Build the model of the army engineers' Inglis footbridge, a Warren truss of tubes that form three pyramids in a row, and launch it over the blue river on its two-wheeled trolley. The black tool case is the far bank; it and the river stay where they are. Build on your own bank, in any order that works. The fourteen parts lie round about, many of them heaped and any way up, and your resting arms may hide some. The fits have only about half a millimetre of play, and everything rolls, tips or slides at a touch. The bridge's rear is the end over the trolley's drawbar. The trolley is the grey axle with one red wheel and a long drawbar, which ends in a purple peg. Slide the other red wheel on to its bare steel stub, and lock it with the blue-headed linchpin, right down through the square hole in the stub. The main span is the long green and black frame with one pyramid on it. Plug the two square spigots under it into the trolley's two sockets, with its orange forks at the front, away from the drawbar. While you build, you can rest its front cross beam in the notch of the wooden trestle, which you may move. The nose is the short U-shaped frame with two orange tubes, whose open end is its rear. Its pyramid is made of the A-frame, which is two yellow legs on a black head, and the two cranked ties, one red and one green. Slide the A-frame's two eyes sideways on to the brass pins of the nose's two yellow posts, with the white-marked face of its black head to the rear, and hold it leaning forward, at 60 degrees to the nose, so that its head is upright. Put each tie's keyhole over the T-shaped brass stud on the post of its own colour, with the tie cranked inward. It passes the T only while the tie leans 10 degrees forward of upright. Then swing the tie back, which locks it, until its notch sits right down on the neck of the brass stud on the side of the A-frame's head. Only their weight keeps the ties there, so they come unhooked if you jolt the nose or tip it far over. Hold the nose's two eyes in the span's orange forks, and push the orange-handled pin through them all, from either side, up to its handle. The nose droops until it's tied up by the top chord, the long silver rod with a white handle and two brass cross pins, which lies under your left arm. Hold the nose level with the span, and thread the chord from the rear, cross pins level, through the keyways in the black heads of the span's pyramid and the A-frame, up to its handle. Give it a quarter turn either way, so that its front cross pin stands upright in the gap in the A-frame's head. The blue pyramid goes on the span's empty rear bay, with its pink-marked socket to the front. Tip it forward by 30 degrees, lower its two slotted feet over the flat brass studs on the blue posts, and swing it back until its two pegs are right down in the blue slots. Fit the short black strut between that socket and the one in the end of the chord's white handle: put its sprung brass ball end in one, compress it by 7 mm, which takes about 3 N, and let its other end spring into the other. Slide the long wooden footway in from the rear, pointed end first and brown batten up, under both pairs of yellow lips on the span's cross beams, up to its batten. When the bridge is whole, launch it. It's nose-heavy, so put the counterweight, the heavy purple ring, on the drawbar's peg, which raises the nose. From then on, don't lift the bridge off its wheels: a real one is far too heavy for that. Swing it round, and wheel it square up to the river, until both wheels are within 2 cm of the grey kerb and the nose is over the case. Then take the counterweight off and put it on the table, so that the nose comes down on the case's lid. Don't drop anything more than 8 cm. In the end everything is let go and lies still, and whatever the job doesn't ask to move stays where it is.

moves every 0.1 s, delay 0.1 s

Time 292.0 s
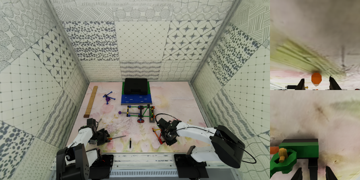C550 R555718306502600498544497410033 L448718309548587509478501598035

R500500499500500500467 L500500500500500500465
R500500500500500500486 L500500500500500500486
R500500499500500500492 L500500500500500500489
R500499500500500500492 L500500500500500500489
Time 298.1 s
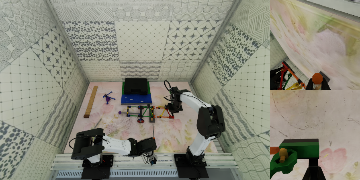C550 R573702356501600500600499497010 L530704303559567545425567499012

L511486509503498494490
L509488506502499495490
L506493503501500497490
L502497501
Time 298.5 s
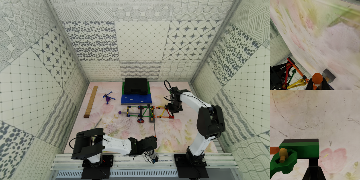C550 R573702356501600500600499497010 L533701306562562547429571500012

hold
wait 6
R498500501
R496501502502500500492
R496501501
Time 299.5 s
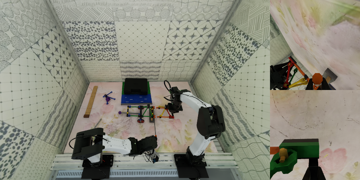C550 R573702356501600500600499496010 L533701306563562547429571500012

R497502500
R497502499
R498502497
R498502497
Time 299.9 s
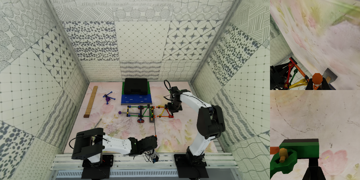C550 R572702357500600502600500496010 L533701306562562547429571500012

R498502496
R498502496
R499502496
R500500497
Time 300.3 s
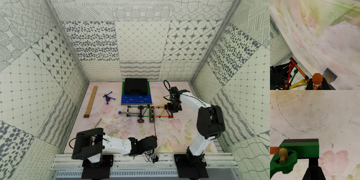C550 R572702356500600501600500496010 L533701306562562547429570500012

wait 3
R497499499
R494500499
R494499499
R496499500
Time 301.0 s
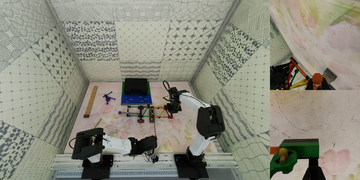C550 R570703356500600501600500497010 L533701306562562547429570500012

hold
hold
hold
R499499501
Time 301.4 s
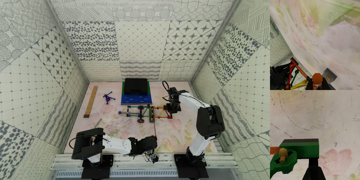C550 R570703356500600501600500496010 L533701306562562547429570500012

R498499501501501500492
R498499501
hold
hold
hold
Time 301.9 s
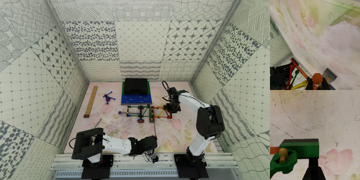C550 R569703356500600501600500496010 L533701306562562547429570500012

hold
R497499500
R494499500
R494499500
R493499501
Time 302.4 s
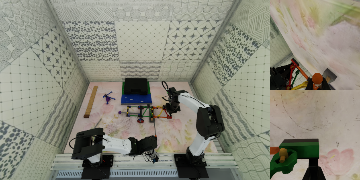C550 R568703356500600501600500496010 L533701306562562547429570500012

R493499501
R493499502
R495499502
R498499503
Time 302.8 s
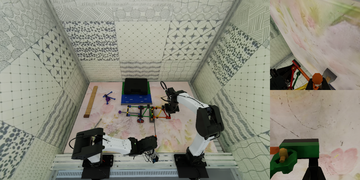C550 R566703355500600502600500496010 L533701306562562547429570500012

R500499503
R500499503
R500499503
R500499503
R500499503
R500500502
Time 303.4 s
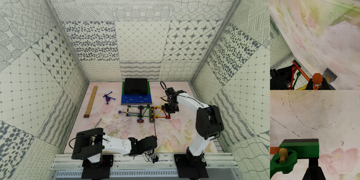C550 R566702356500600502600500495010 L533701306562562547429570500012

hold
R500502500
R500502500
R500502500
R500502500
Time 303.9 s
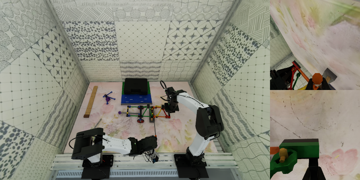C550 R566702356500600503600500495010 L533701306562562547429570500012

R500502499
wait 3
L500501504502499499490
L501501507503498498490
L501501508503498498490
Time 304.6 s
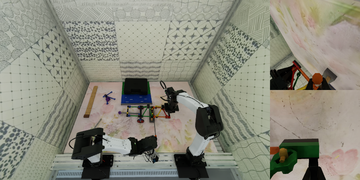C550 R566702356500600502600500495010 L533700306563562548430571500012

L500502509503499499490
L499505510
L499506510
L499507508
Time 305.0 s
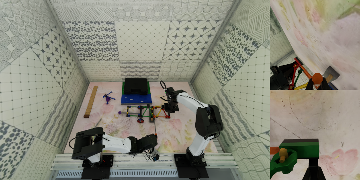C550 R566702356500600502600500495010 L533699309563560550432573500012

L499508504
L500508501
L500508499
L500509499
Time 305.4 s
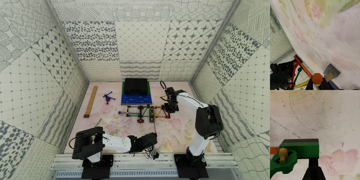C550 R566702356500600502600500495010 L533699311563559550431573500012

L500509499
L500509499
L499508499
L499507499
L500503499
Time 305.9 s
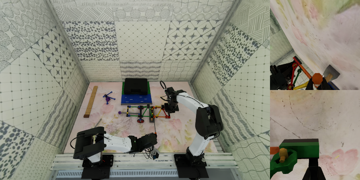C550 R566702356500600502600500495010 L533701311563560550430572501012

L500501500
hold
hold
L500501503
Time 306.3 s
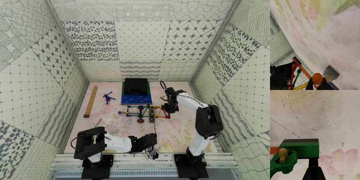C550 R566703356500600502600500495010 L533701311563560550430572502012

L500501505
L500501505
L500500504
hold
hold
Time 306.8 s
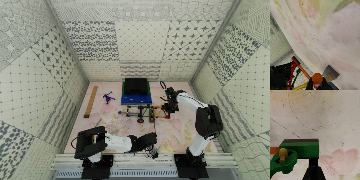C550 R566703356500600502600500495010 L533701312563560550430572502012

hold
L500499502
L500498502
L500498502
L501498501
hold
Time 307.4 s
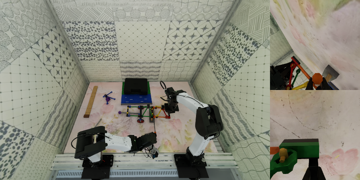C550 R566703356500600502600500495010 L533701312563560550430572501012

L501498500
L501498500
L501498500
hold
hold
L501498500
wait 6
L500498500500501499490
L500498500
hold
L499498501
L499498501
L499498501
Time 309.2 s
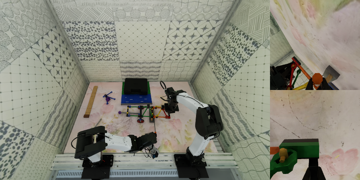C550 R566703356500600502600500495010 L533701312563560549430572502012

hold
hold
hold
hold
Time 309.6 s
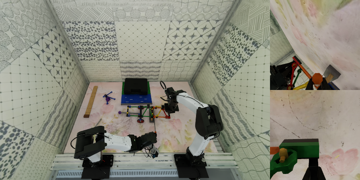C550 R566703356500600502600500495010 L533700312563559549431572502012

hold
hold
L499502496
L498503493
L499502490500500501490
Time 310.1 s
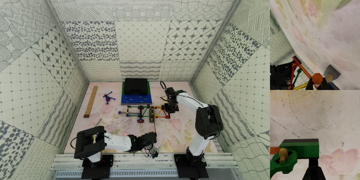C550 R566703356500600502600500495010 L533701312563560549431572502012

L499501490
L500499489
L500499490500499499490
L499500492
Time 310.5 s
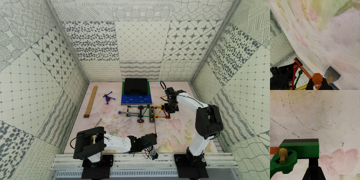C550 R566703356500600502600500495010 L534700309565559548431573503012

L498501494
L498501497
L498500498
L498501498
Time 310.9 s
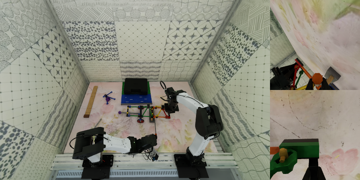C550 R566703356500600502600500495010 L534700309565559548431573504012

L499501498
L499501498
L499501499
L498502500
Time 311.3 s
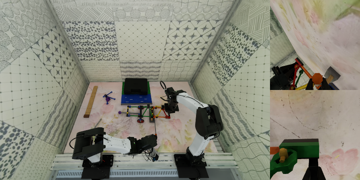C550 R566703356500600502600500495010 L534700308565558549432573503012

L499502500
L499502500
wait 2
L499501502
L498502505
L498502508
L498502509499500501490
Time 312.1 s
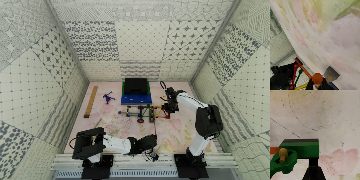C550 R566703356500600502600500495010 L533700308564559550431573502012

L499501509
L500500505
L501500502
L502500501
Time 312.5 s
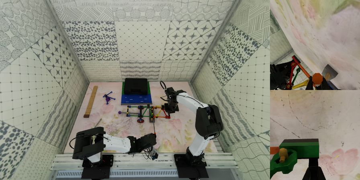C550 R566703356500600502600500495010 L532701310563559550431572500012

L502499501
L502499501
L502499502
L502499502
L502498501
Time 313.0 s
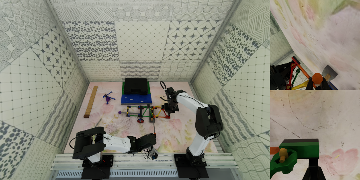C550 R566703356500600502600500495010 L532701311563560549431572501012

L502498500
L502498500
L502498500
L502498500
L502498500
L501498500
